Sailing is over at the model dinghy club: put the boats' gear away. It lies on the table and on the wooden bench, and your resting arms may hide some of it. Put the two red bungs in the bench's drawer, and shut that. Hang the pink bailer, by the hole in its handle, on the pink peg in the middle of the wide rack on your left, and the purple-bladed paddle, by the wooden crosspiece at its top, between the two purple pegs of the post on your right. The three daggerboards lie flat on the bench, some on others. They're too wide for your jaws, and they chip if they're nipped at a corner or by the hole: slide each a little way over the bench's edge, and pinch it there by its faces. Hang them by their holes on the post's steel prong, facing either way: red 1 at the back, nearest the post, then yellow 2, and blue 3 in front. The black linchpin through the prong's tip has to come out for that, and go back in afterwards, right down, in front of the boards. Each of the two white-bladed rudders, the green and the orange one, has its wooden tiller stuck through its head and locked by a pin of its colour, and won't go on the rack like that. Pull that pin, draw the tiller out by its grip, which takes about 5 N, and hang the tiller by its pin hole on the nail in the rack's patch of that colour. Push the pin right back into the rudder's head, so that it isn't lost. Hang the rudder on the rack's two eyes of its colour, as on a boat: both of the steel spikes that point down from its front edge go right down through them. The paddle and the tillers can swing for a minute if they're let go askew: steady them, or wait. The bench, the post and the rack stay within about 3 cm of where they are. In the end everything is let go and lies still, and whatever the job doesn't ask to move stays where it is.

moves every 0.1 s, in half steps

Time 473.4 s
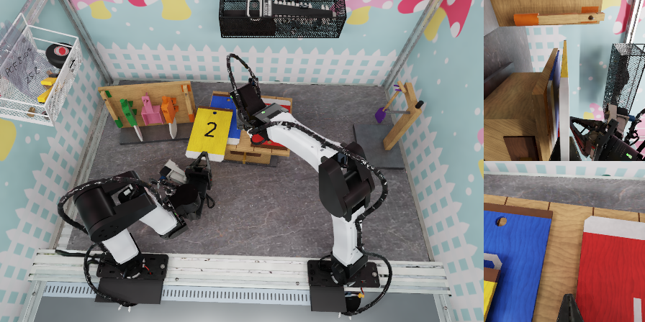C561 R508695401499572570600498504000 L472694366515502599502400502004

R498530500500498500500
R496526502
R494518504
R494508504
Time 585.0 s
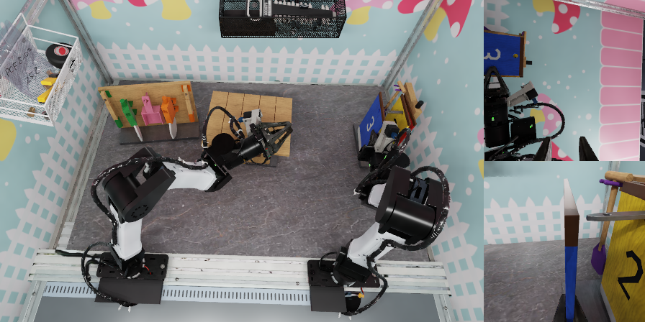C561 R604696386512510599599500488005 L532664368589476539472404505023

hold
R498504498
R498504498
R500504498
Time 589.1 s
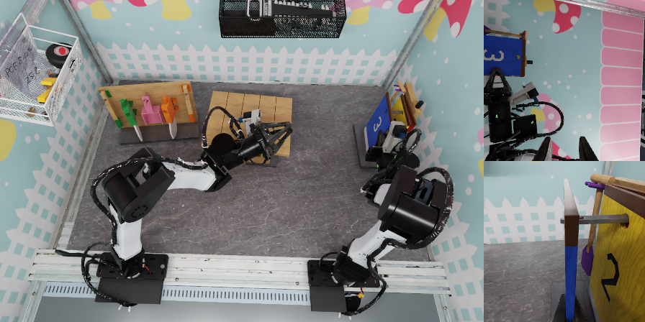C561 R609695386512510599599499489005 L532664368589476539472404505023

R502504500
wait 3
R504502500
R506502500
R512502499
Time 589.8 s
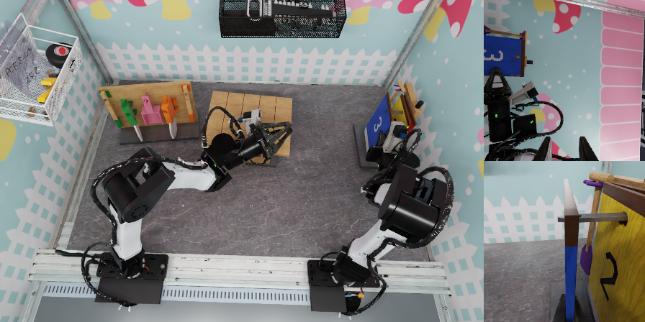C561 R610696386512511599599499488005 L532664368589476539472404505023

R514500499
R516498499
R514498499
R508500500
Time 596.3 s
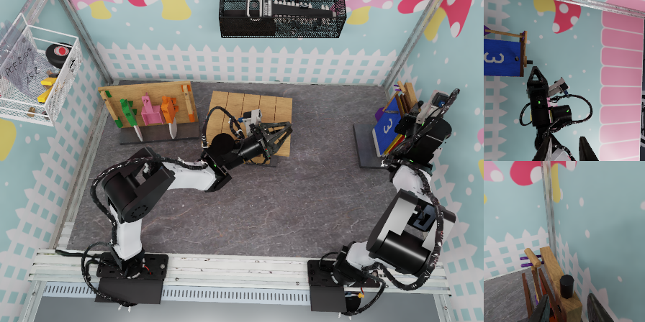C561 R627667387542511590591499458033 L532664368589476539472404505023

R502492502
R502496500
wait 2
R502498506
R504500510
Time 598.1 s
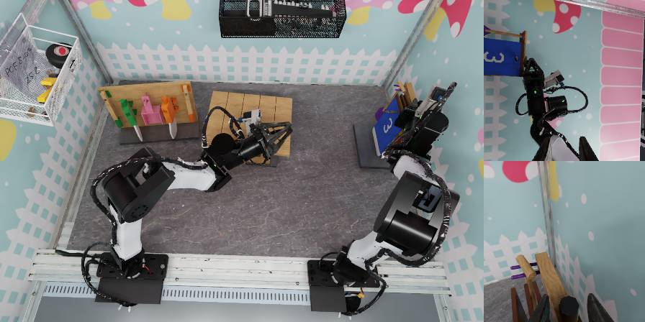C561 R630671395542512590590499457033 L532664368589476539472404505023

R502500506
R502498504
hold
hold
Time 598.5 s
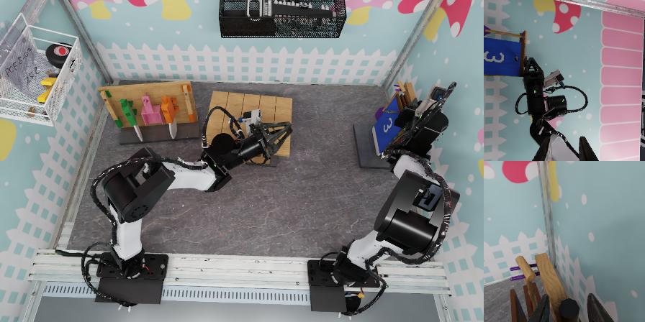C561 R631671395543511590590499457033 L532664368589476539472404505023

hold
hold
hold
hold
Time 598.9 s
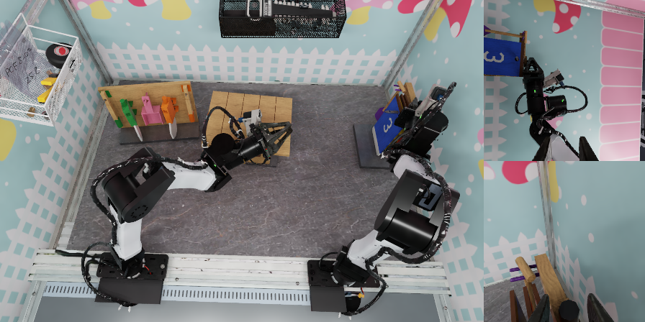C561 R631671395543511590590500457033 L532664368589476539472404505023

R500500500500500498468
R500500500500500498468
R500500500500500498487
R500500500500500498488
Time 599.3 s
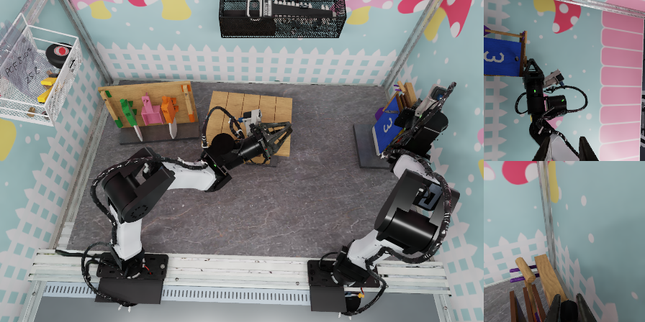C561 R631671396543510590590500457014 L532664368589476539472404505023

R500500500500500498488
hold
hold
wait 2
R500500498500500500509
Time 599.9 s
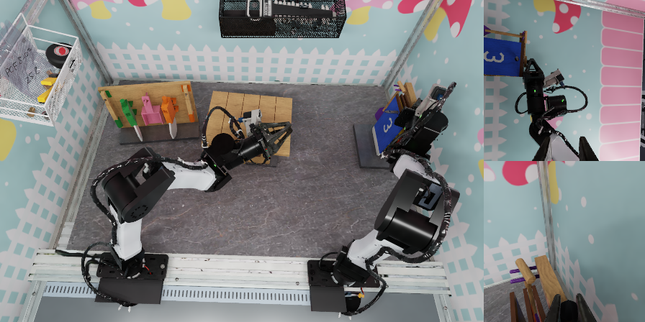C561 R631671396543510590590499457014 L532664368589476539472404505023

R500496500
R500488500
R500482500
R500474500
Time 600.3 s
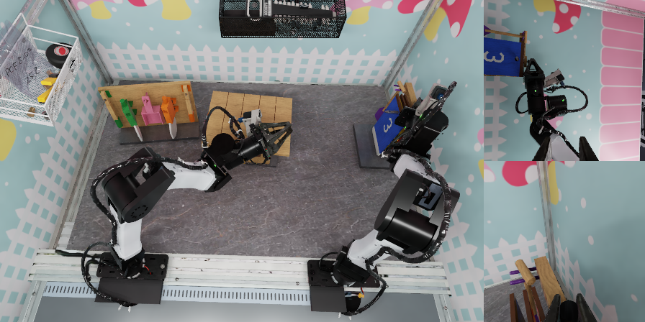C561 R631670396543510590590499457015 L532664368589476539472404505023

R500466498
R500454498
R500442498
R496428498
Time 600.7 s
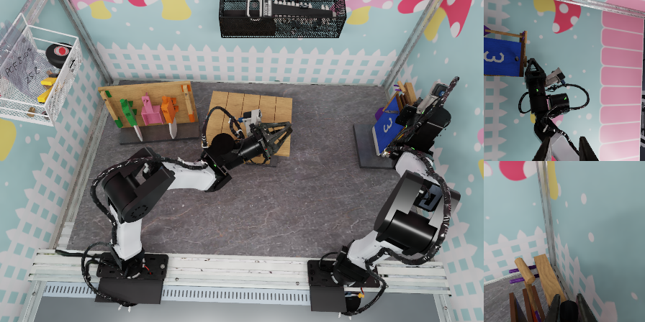C561 R631670396543515589590500457015 L532664368589476539472404505023

R494414496508500496500
R472416497512500493500
R450426498512500493500
R430464497508498496500
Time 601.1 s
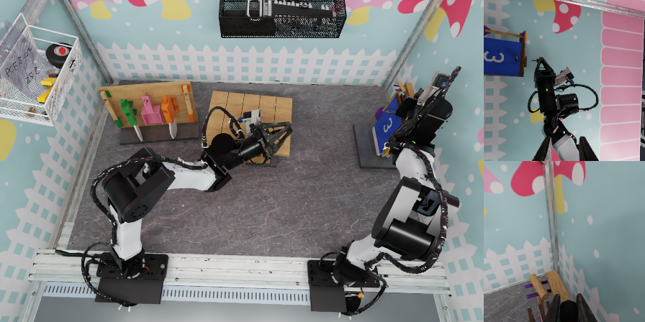C561 R626661398542511590591499458015 L532664368589476539472404505023

R434496495
R445520488
R469522485498506504500
R479518485500506502500
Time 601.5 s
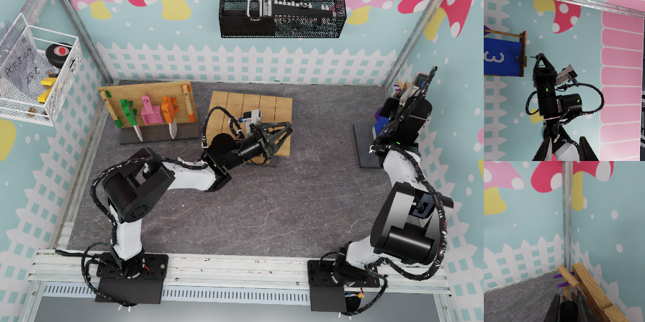C561 R617663399540512591591498459015 L532664368589476539472404505023

R487510485502506502500
R483514485
R483512487
R491510486
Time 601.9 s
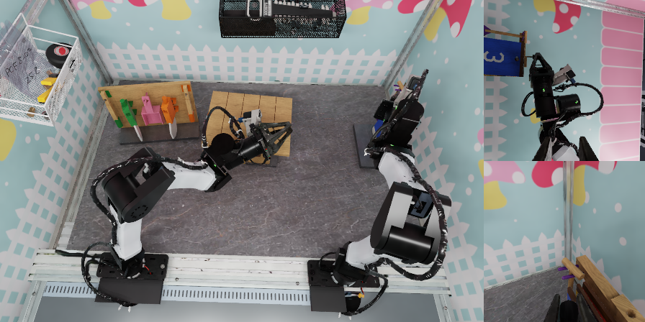C561 R614666399542512590591498458015 L532664368589476539472404505023

R497510486
R499512486
R499514488
R500514490
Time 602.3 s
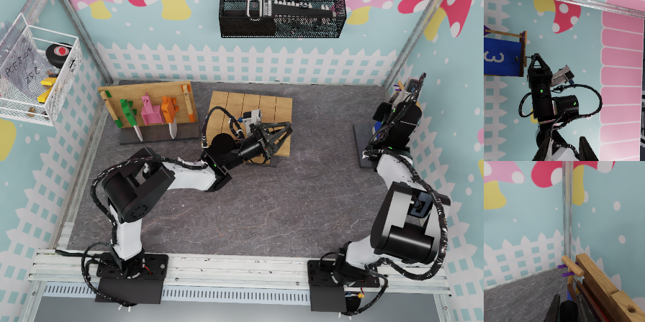C561 R614667398542511590591498458015 L532664368589476539472404505023

R500516490
R500516492
R500518492
R500516492
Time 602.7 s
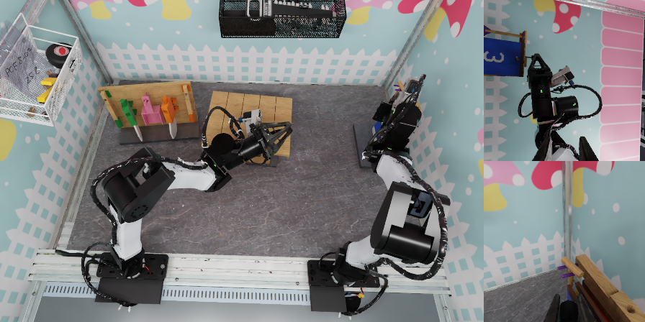C561 R614667398542509590591498458015 L532664368589476539472404505023

R500518492
R500518492
R500520492
R500518492
R500518492
R500520492
R500520492
R500518492
R500518492
R500518492
R500520492
R500518492
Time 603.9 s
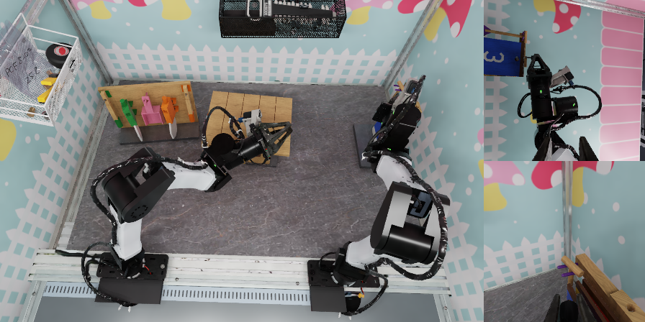C561 R614667398542510590591498458015 L532664368589476539472404505023

R500516494
R500510494
R500510494
R500510494
R500510494
R500510494
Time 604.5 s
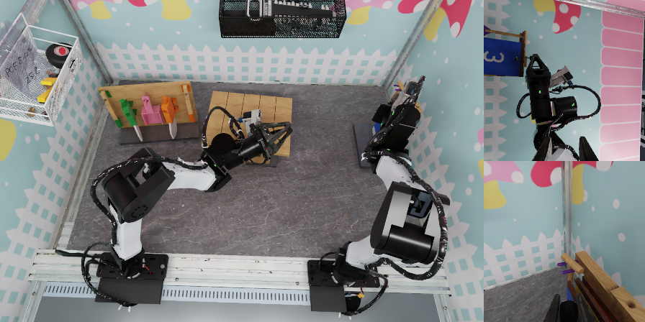C561 R614668397542510590591499458015 L532664368589476539472404505023

R500508496
hold
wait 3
R500502498
R500506498504500498500
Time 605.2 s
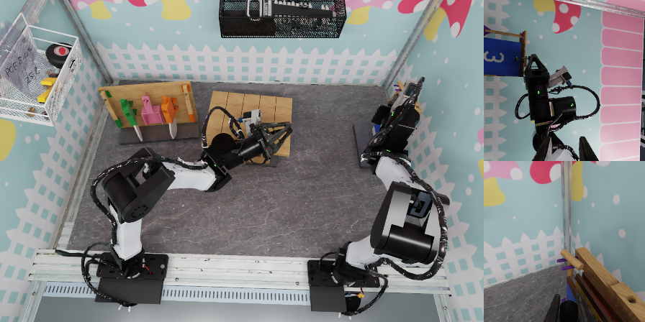C561 R614670397542511590590499457015 L532664368589476539472404505023

R498508498
R500508500506500496500
R500508502506500496500
R498512504506500496500
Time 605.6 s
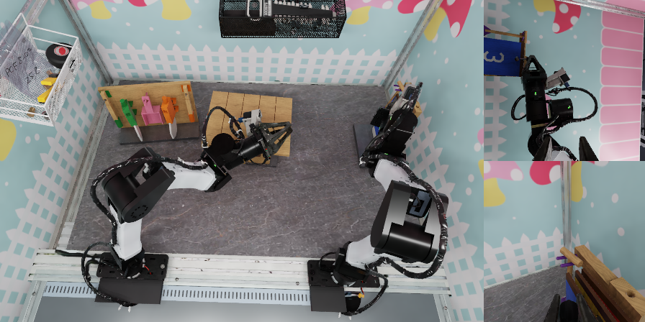C561 R614671396543509590590499457015 L532664368589476539472404505023

R498516504
R498514504
R500512504
R500512504
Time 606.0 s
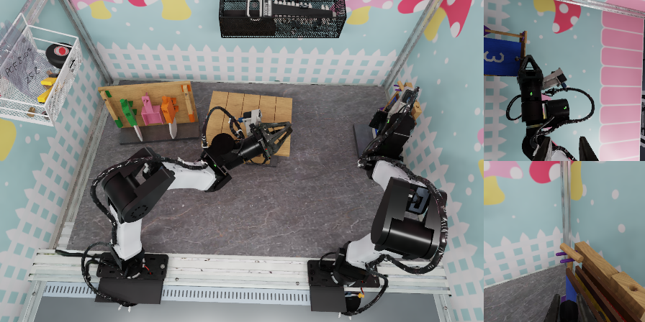C561 R614673396543507590590500457015 L532664368589476539472404505023

R500516504
R500520504
R500522504
R500522504
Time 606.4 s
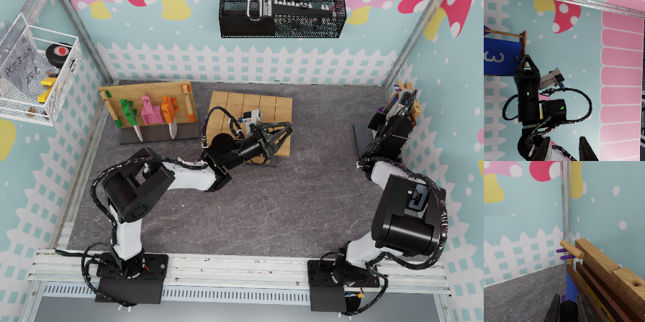C561 R614675396543507590590500457015 L532664368589476539472404505023

R500516502
R500510502
R500506502
R500506504
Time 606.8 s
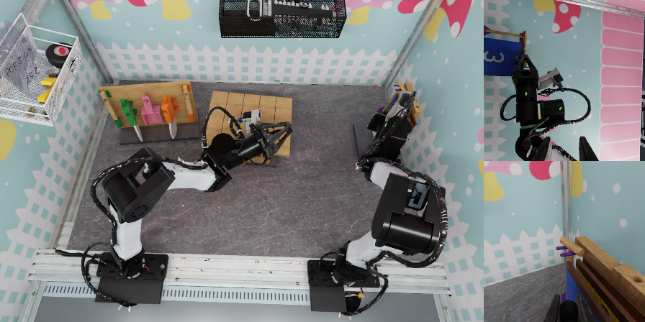C561 R614676396543506590590500457015 L532664368589476539472404505023

R500506504
R500508504
R500508504
R500508504
R500508504
R500508504
R500506502
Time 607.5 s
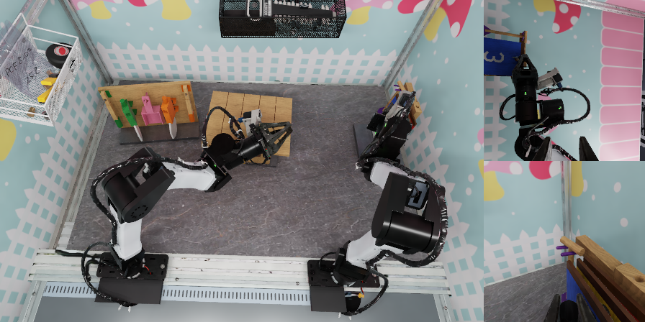C561 R614676396543506590590500457015 L532664368589476539472404505023

hold
hold
hold
hold
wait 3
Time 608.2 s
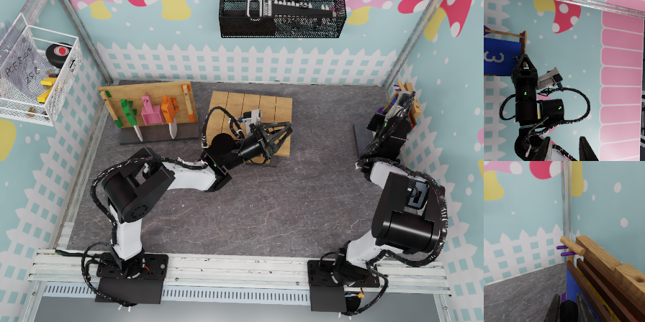C561 R614676396543506590590499457015 L532664368589476539472404505023

hold
hold
R500504502500500500516
R500504502500500500516
R500500500500500500510
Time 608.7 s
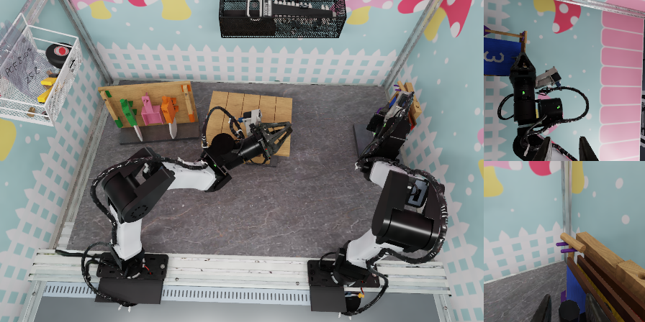C561 R614678397543508590590499457030 L532664368589476539472404505023

R500492498
R500490498
R500490498
R496490492 L494502500502498506500
R493488484 L486504499504496510500
R487488469 L468510497509490522509
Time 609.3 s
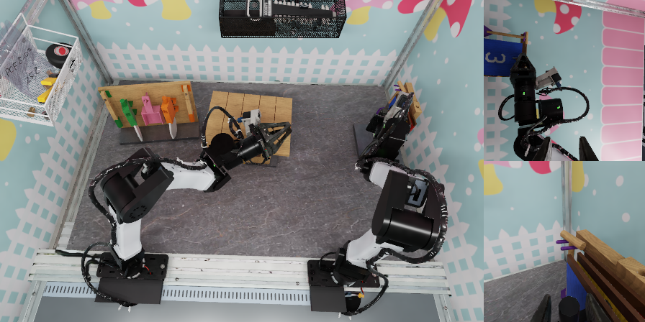C561 R613679396543508590590498457030 L531664368589478539474404504025

R478482453 L452514496513486531509
R465482436498496502518 L442516495516482539513
R455480426492492502518 L438522497518478545508
R463484446492494502510 L458530500514484537505
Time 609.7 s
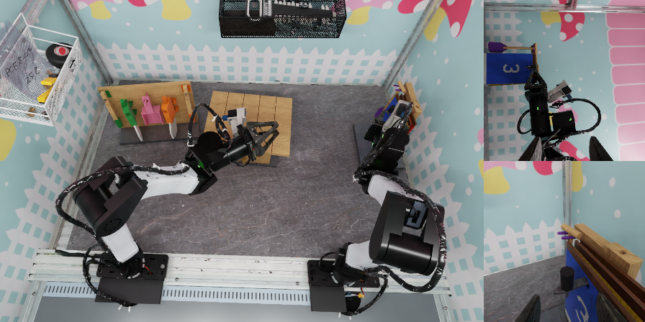C561 R609676387542508590591498458047 L522662366589486544488401494039

R458500448484488505533 L464538504512484538508
R449522444476484507532 L464548506510482538508
R443532435470482509517 L458548502508482540505
R435526431468478509517 L448536500512480540509
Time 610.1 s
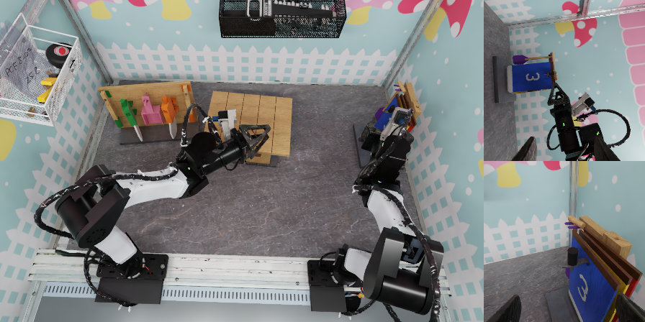C561 R603674378537514592593497463083 L516665365587497550504401488049

R431532431466476510517 L444530503514480541508
R441542441466478510509 L452532504512482538500
R450548450468480509500 L446540502512480544508
R458548458470484509500 L440548501512476547508
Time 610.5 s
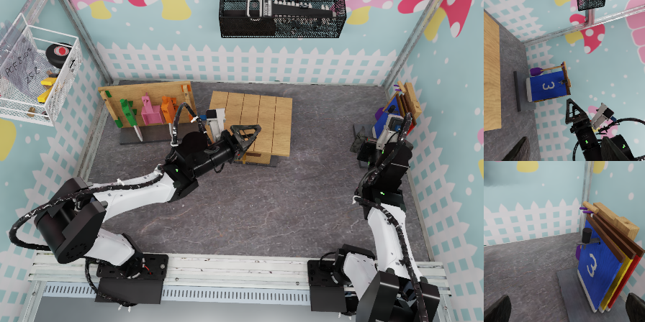C561 R596675370529524593596496471096 L509666365582506557520404480060

R467540469476488509500 L430550499514474553513
R475526479484490507500 L424546501517472555508
R483516487490494504500 L424548501517472557512
R488508491494494502500 L422552502515472559508
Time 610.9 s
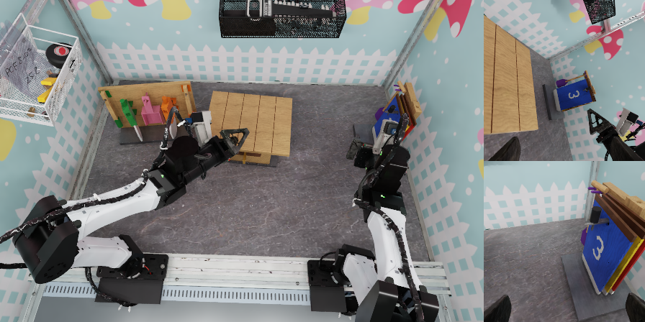C561 R593679367526532591596496474096 L498667364572515568542413475075

R490502492 L420556502515472559513
R490498494 L420554500515472559508
R490498494 L420554498515472559511
R492498494 L420550498515472559507
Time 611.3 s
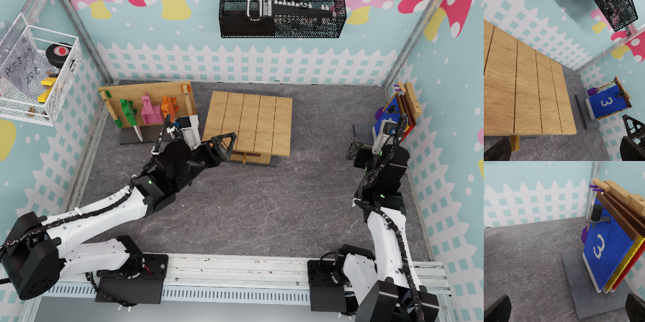C561 R593680367525532591597496474096 L487671363558524578564428474089

R492498494 L420548498515472559508
R492496494 L420546496515472559500
R492496494 L422544494515474559500
R492496494 L420542492517474559500
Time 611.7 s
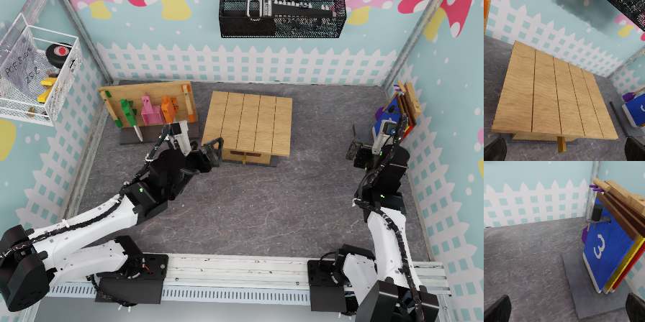C561 R593680367525532591597496475096 L476675363541528587582448478095

R492496494 L420538492517474559500
R492496494 L420536492517472559500
R492496494 L426532493515474557500
R494496496 L432530495512476551500
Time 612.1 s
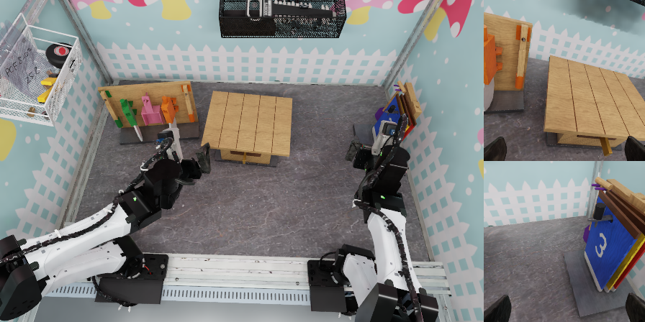C561 R592680367524533591597496476096 L465678362524526593594471484095

R498496498 L442526495510480546500
L460522496506486534500
L468518495505488528500
L472514497505490524500
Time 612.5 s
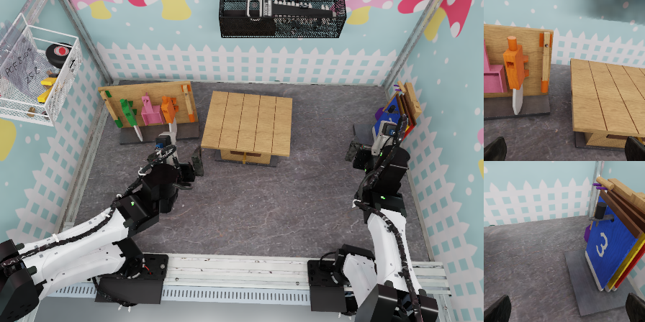C561 R592680367523533591597496476096 L458680361513525596598486490095

L474514495505490522500
L476510497507490520500
L478508497507492518500
L484508497505494514500
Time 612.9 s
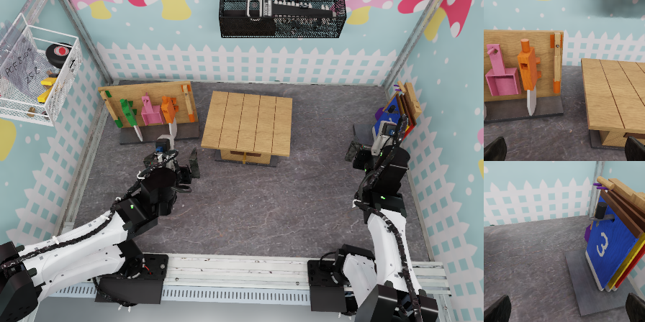C561 R592680367523533591597496477096 L455681361508524597600494493095

L484506497505494514500
L484506499505492514500
L486508499503494512500
L492508498500496508500
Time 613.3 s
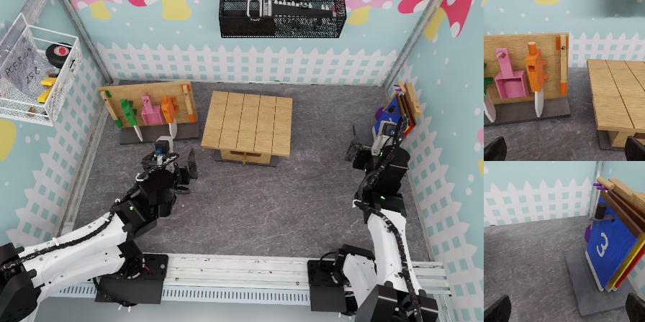C561 R592680367523533591597496477096 L453681361505522597600498495095

L496506498500496506500
L496506498
L496508500
L498508498
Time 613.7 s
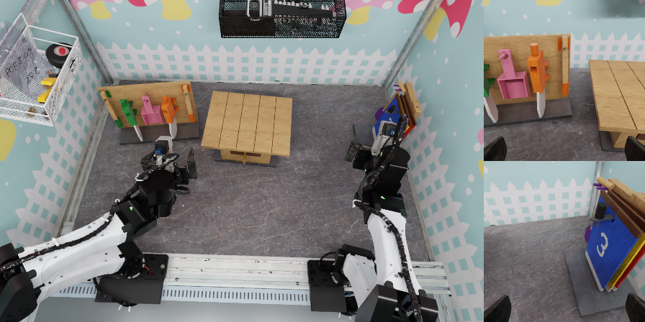C561 R592680367523533591597496477096 L453681361504521598600499496095

L500508498
L500508498
L500508498
L500508498
L500508498
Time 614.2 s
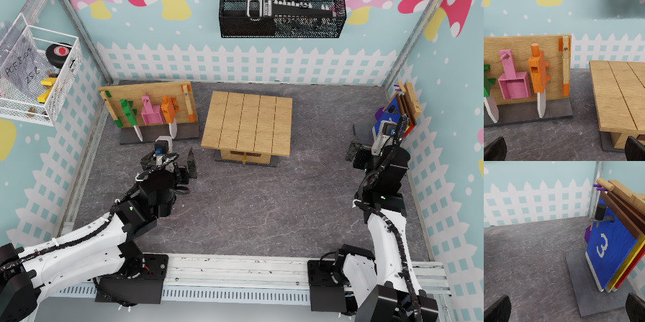C561 R592679367523533592597496477096 L452681361504521598600499496095

L500508498
L500508498
L500508498
L500508498
L500508500
L500508500
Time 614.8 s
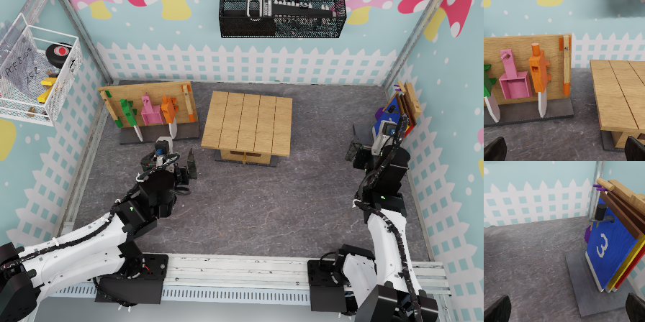C561 R592679367523533592597496477096 L452681361503521598600500497095

L500506500
L500504500
hold
hold
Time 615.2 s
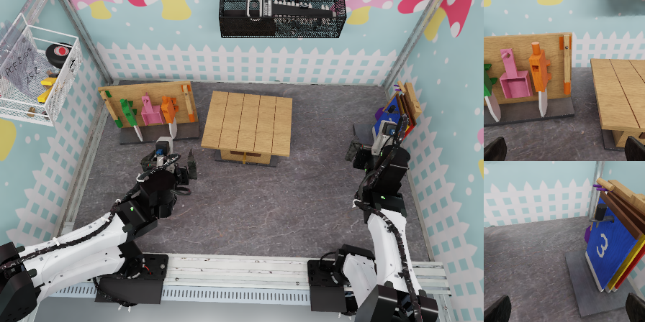C561 R592679367523533592597496477096 L452682361503521598600500497095

hold
hold
hold
hold
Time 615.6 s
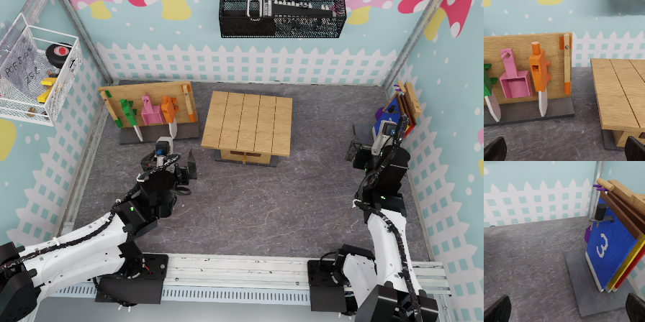C561 R592679367523533592597496477096 L452682361503522598600501497095

hold
hold
hold
hold
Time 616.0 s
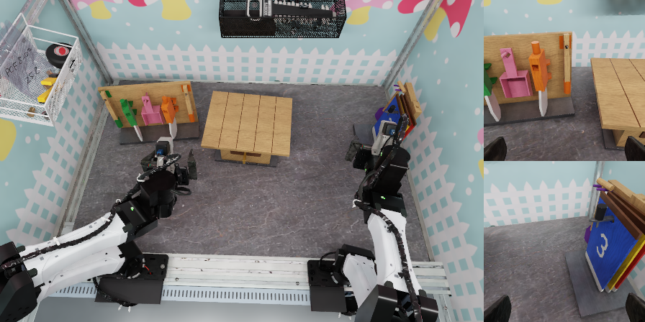C561 R592679367523533592597496477096 L452682361503522598600501497095

done
